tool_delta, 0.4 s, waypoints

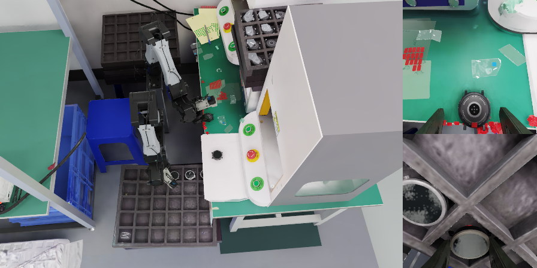R -187 1442 504, 0 100 2, -69 1 -72, 46. L 31 1314 756, 69 72 11, 13 3 -99, 66. Camera 1353, 0 90 44, 100 0 0

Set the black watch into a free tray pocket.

R499498501501500500515 L500501500500500499501
